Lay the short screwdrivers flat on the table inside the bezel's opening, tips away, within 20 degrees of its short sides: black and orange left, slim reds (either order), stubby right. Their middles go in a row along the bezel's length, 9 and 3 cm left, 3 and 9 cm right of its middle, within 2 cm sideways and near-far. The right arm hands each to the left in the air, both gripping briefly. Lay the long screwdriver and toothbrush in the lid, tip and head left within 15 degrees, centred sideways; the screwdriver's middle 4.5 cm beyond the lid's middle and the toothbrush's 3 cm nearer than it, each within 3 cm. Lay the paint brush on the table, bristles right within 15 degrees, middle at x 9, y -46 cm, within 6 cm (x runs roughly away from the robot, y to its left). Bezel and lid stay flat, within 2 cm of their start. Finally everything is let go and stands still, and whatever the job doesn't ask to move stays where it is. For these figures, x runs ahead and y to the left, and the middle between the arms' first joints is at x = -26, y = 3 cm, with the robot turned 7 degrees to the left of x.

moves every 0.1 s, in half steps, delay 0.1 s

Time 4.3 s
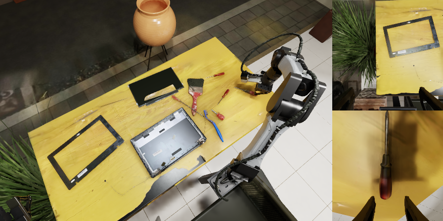C566 R617689366503600506539493592044 L402621238473588538584502554093

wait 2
R505516498497506501500
R511530497493510501500
R510542494490510502500
R507550488487508502500
R501546485487506502500
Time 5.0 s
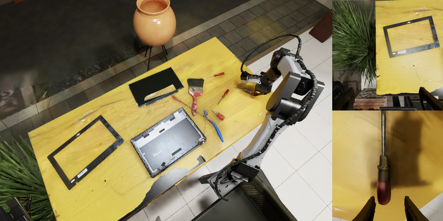C566 R618694366502600502541497591044 L402621238473588538584502554093

R499542486487504502500
R499540486488504501500
R499542484488504501500
R499538486490504502500
